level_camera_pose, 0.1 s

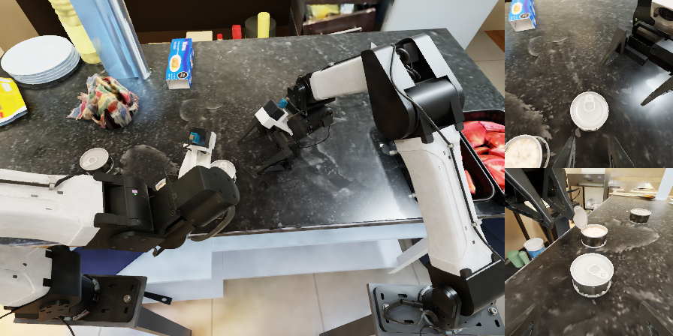R -6 512 382, -86 24 -45, -46 2 89, 93. L -84 463 294, 17 57 80, 98 2 -21, 33. Camera 562, -1 83 56, 100 1 0
R498628346414524455454502589093 L479616323517557580598502479033

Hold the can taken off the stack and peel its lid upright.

R493632343414524456455502589094 L479616323517557580598502479032
